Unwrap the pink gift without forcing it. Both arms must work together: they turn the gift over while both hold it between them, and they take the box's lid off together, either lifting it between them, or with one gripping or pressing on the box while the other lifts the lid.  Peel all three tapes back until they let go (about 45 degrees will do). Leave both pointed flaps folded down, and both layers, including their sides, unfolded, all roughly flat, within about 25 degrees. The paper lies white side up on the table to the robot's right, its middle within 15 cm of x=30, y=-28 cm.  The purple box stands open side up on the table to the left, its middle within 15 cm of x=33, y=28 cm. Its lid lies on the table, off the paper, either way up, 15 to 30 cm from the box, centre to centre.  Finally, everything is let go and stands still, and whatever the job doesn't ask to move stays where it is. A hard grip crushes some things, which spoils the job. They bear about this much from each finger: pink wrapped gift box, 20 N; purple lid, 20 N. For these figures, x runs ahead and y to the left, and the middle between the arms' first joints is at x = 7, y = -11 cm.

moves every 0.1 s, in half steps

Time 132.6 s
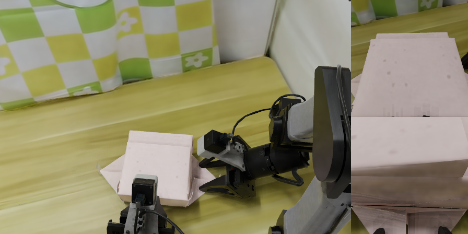C555 R510680341417556503505501600048 L486665323508538592600502491024

R513522485496496483500 L504500498
R513522485496496483500 L503498500
R513522485496496483500 L503498500
R513522485496496483500
R513522485496496483500 L503494500494500500500
R513522485496496483500 L501488499489500501500
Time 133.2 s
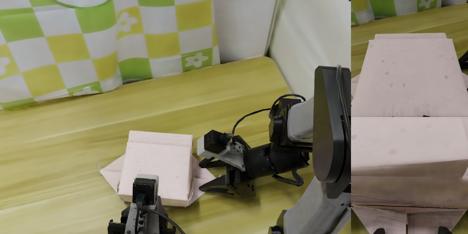C555 R510680341417556503505501600048 L487664323509539592600501490024

R513522485496496483500 L500488492483500501500
R513522485496496483500 L492494485479500505500
R513522485496496483500 L485512481479500508500
R513522485496496483500 L482524478481500512500
R513522485496496483500 L483530480485500511500
